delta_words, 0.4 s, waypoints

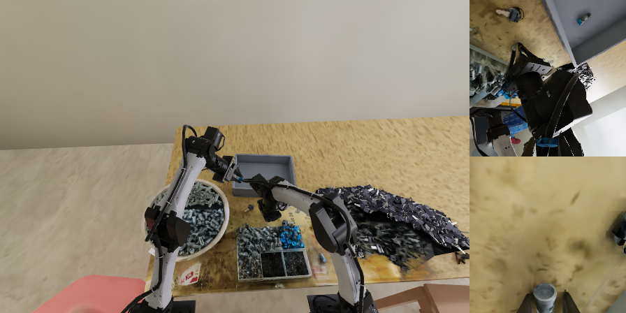R 125 883 413, 2 100 -1, 38 -1 -93, 23. L 0 655 465, 66 75 1, 41 -37 84, 16. Camera 896, -2 75 66, 100 2 0

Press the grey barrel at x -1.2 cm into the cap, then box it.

R left 7 up 3 away 2 ccw 1 close 1 L right 0 tipaway 0 close 4
